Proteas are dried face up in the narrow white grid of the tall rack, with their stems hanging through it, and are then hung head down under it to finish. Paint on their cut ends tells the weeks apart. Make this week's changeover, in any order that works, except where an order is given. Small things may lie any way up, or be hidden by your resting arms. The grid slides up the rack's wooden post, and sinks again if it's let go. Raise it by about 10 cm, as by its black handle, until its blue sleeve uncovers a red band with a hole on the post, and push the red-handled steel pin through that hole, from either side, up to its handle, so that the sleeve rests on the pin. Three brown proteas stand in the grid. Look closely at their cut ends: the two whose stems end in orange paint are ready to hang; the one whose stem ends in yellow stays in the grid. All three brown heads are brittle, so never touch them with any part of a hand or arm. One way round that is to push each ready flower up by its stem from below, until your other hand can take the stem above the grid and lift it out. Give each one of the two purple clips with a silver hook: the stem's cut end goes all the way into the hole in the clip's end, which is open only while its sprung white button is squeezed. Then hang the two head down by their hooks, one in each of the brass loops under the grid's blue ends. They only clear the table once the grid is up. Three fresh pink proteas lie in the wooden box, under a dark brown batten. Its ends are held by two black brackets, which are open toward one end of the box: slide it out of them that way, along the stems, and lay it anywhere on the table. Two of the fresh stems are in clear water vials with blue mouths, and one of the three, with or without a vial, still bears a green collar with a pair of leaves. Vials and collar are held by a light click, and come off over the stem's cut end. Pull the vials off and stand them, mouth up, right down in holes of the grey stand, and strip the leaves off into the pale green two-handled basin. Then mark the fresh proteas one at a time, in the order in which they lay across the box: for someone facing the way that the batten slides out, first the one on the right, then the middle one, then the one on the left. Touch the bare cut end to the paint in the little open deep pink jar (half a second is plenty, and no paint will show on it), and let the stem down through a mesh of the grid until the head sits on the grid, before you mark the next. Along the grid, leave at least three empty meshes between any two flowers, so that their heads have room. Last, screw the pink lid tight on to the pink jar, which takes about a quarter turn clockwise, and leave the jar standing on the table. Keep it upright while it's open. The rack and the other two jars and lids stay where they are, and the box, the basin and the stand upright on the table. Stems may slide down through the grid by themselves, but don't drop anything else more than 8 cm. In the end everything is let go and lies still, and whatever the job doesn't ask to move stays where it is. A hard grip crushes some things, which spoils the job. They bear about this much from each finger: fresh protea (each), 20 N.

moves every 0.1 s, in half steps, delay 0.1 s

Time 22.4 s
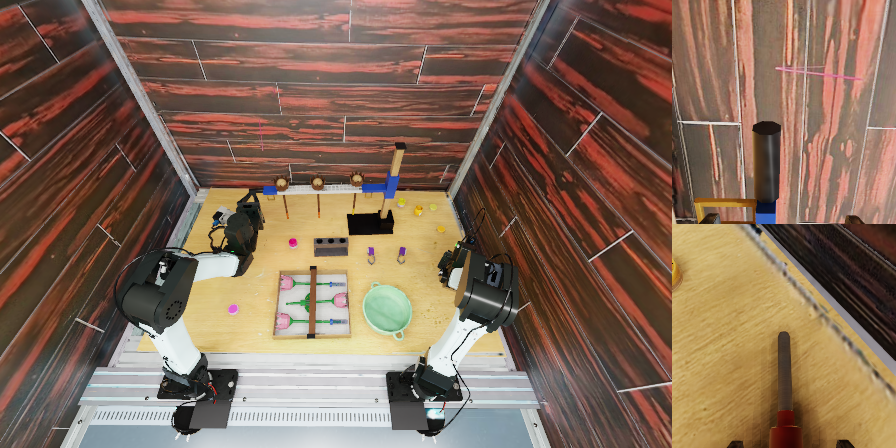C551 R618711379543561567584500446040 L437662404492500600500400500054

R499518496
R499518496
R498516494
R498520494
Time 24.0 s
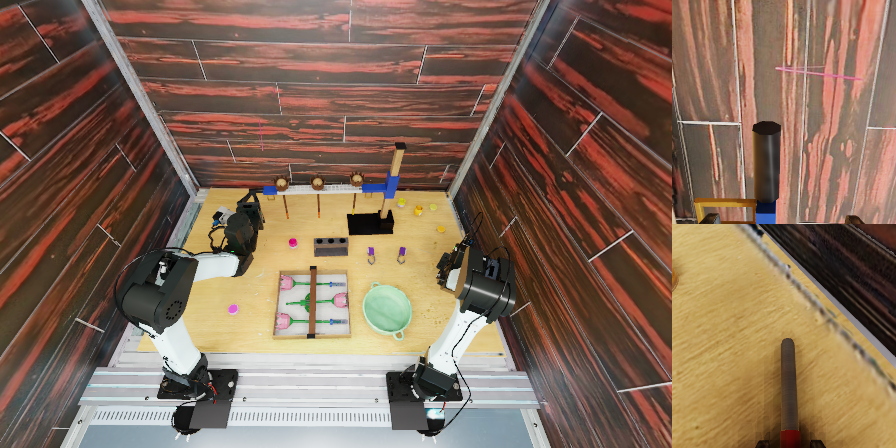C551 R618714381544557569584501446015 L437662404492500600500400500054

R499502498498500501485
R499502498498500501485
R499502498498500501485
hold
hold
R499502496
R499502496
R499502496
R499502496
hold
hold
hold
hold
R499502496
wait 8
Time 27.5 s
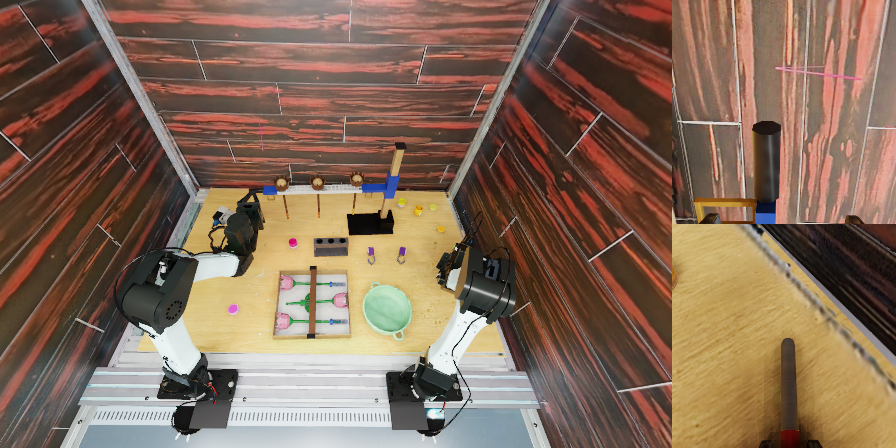C551 R618714380543559568584500446015 L437662404492500600500400500054

R492416509 L506510492
R487406519513496500490 L503512491498500501500
R482410529518492503490 L503516489
R478430532517492507490 L501516489
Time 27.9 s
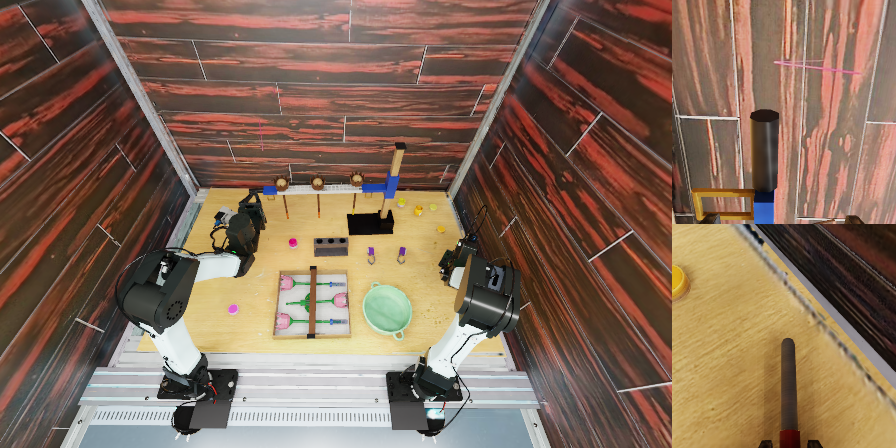C551 R617705378542560568584501446015 L438662404493500600500400500054

R472448532517492509490 L499516490
R453438537521486514490 L498514492
R436422545529482518490 L496514493
R411396552535476527490 L496514493
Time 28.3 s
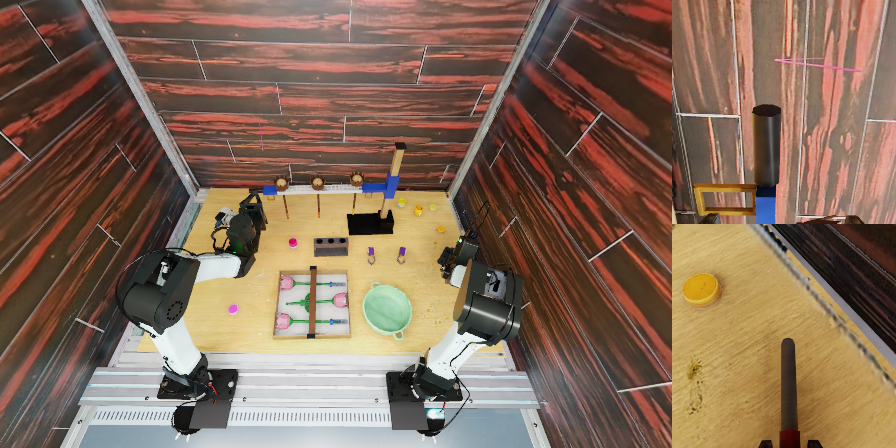C551 R611702379534562571587509451015 L439662403493500600500400500054

R394382557540472534490 L496514493
R383376555538470541490 L496514493
R378374554536468543490 L496512493
R385380548530470543490 L499506496
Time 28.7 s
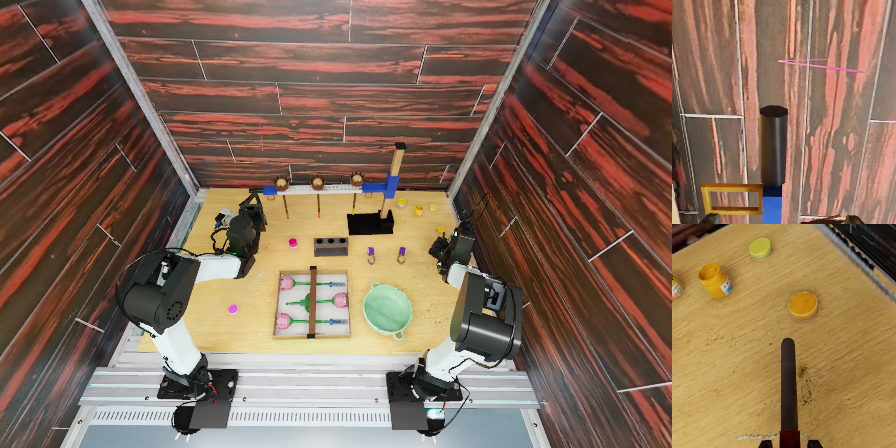C551 R595688385513556582589530465015 L438664403493501600500400501054

R390386544527470540490 L499502498
R397392538522472539490
R399392533522472537490
R399386531520472538490
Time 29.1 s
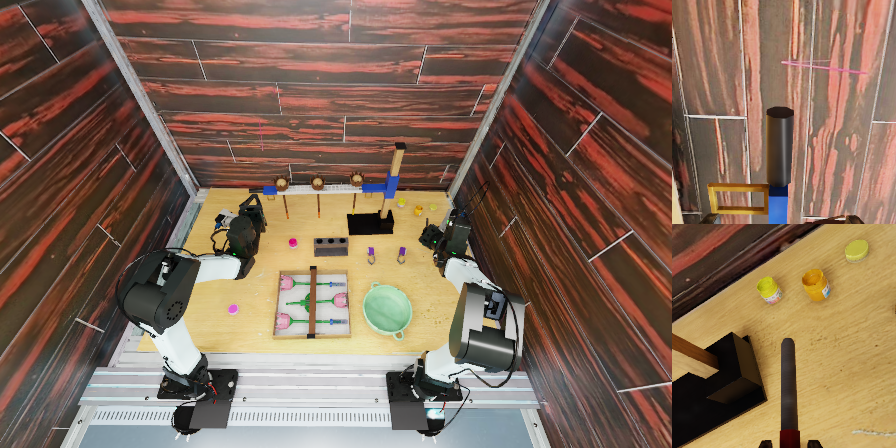C551 R580677389492551586585549479015 L438664403493501600500400501054

R396380530519470536490
R396376528519470536490
R396376523517468536490
R409388517514472533490
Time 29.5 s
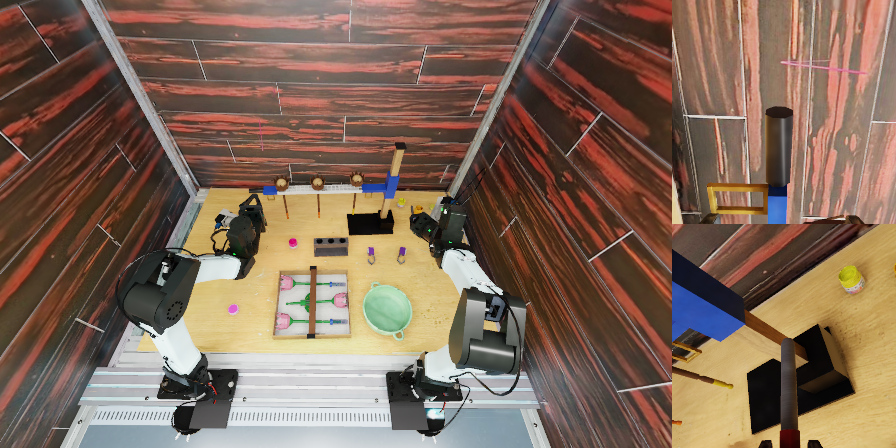C551 R565665392472545585577564492015 L438664403493501600500400501054

R421396514513474529490
R438416510513480523490
R452430508512484517490
R467446510512490511490
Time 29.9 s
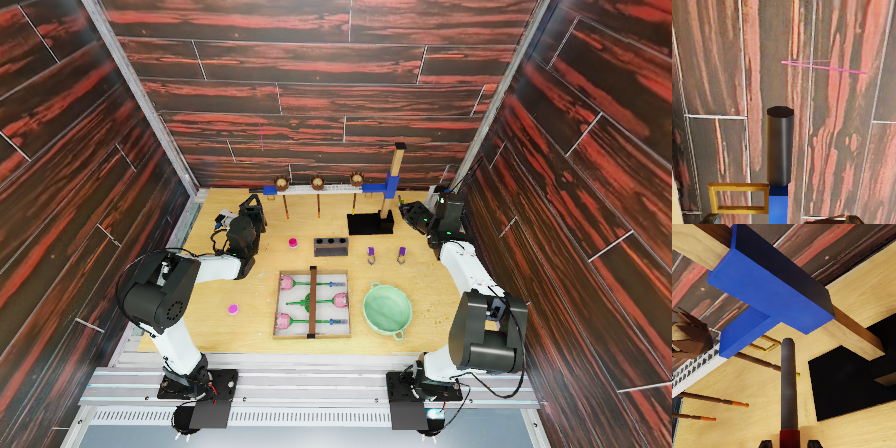C551 R556657392459540582569573499015 L438664403493501600500400501054

R478450511512492507490
R485454513514494504490
R487454512516494504490
R488454514515496502490
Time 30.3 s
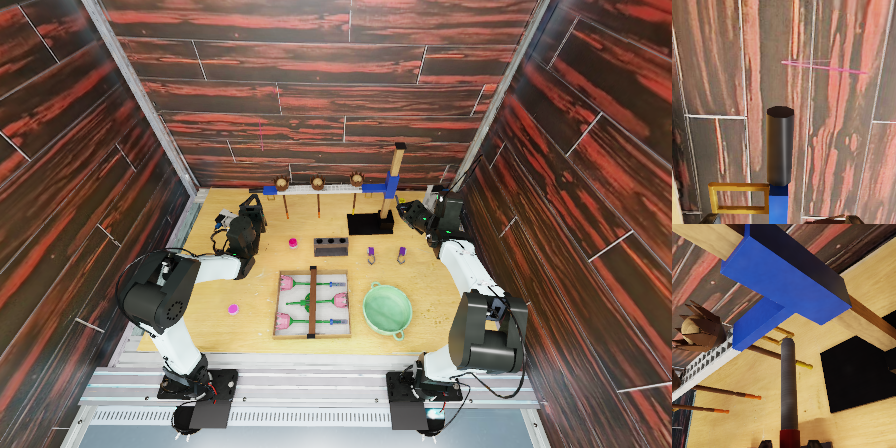C551 R555656392456540581567575499015 L438664403493501600500400501054

R490454514517496501490
R490454516517496501490
R490454516517496501490
R490454516517496501490
R490454516517496501490
R490454516517496501490
R492458515516498499490
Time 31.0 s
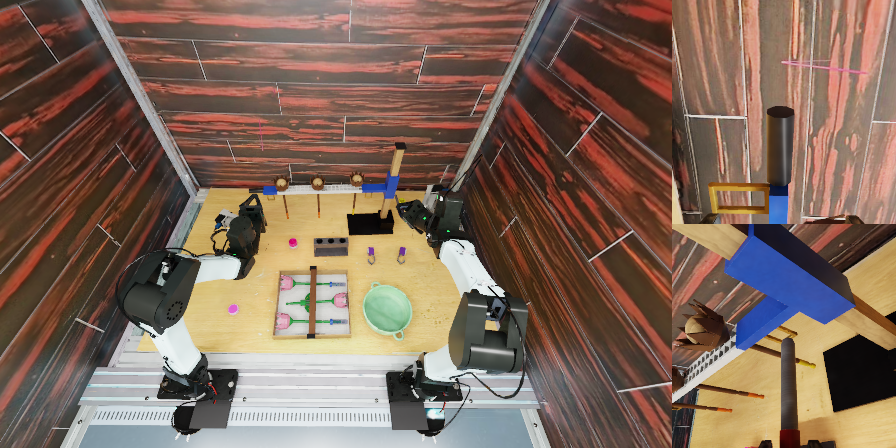C551 R554654392456539581566575500015 L438664403493501600500400501054

R493468511513498500490
R496482507508498500490
R497490505
R499490504
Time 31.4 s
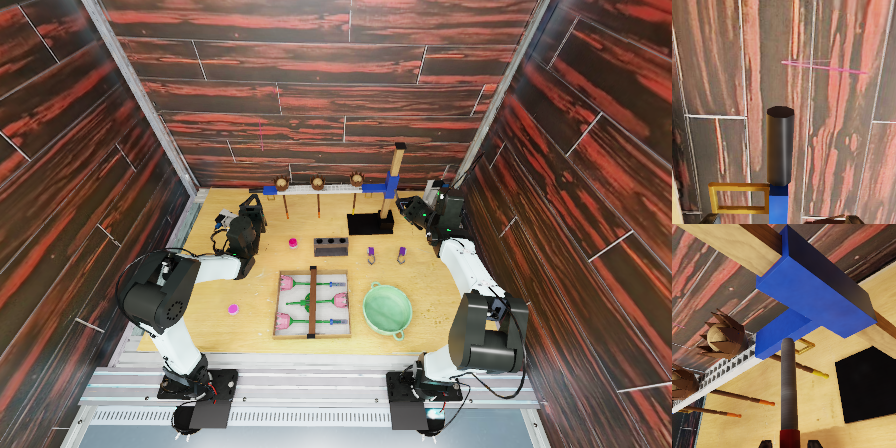C551 R554652393455536582566575504015 L438664403493501600500400501054

R499492504
R499492504
R499492504
R499492504
R499492504
R499494504
R501496502
hold
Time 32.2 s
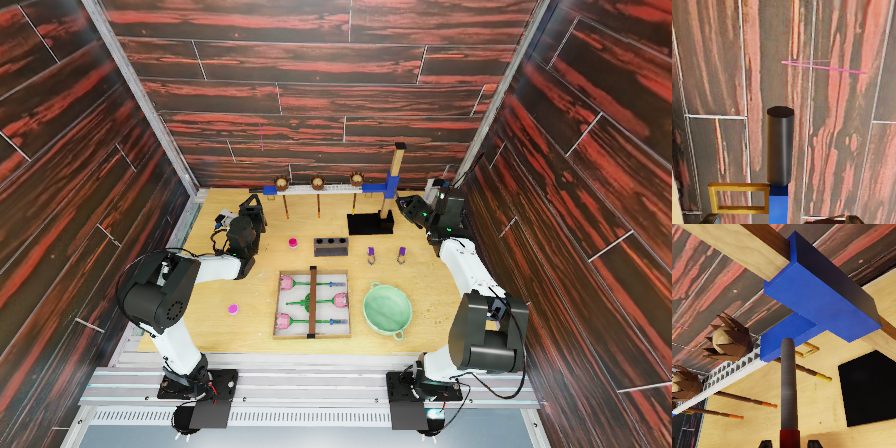C551 R554650394455534582566575505015 L438664403493501600500400501054

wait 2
R500502508 L492500515
R499502517 L486500529
R499504525 L481498548
R500508527 L480494558
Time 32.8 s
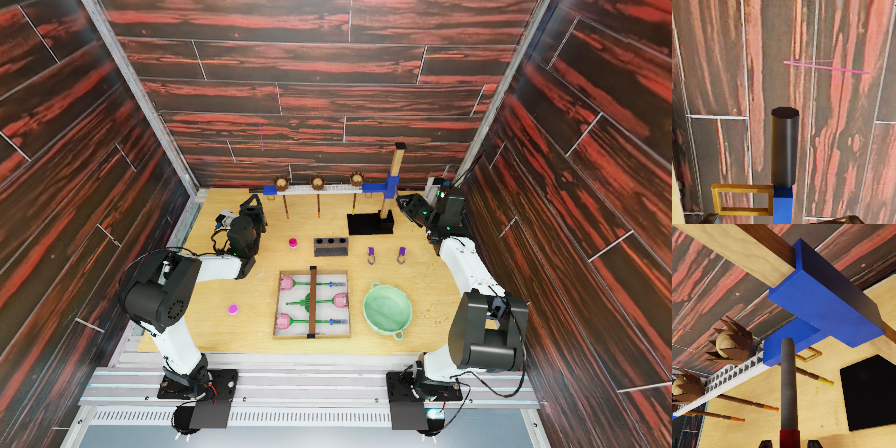C551 R553649396455533583566575506015 L438665405492501600500400501054

R499512525 L480492556
R501510516 L489496541
R500508513 L494502535
R501508510 L497504532
